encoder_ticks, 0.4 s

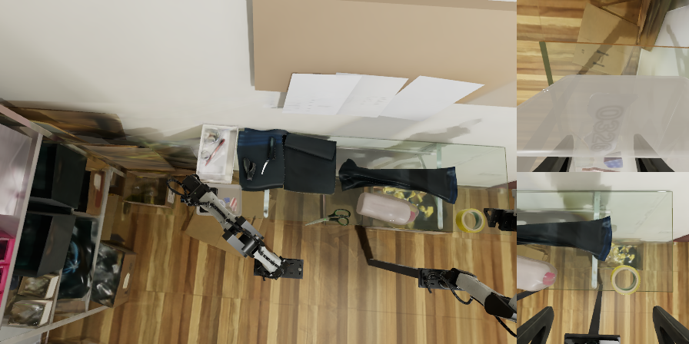R joints -13 76 98 -85 -7 -12, 268 -392 317, 47 2 -88, 2 -100 -1, 94. L joints 50 123 93 -61 0 -42, 255 661 35, -2 -1 -100, 100 4 -2, 56. Camera 124 442 1499, 19 2 -98, 7 -100 0
1898,2914,3159,1085,1967,1907,94,2622,3449,3103,1360,2044,1571,56

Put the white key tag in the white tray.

1898,2914,3159,1085,1967,1907,94,2621,3462,3065,1413,2048,1581,57
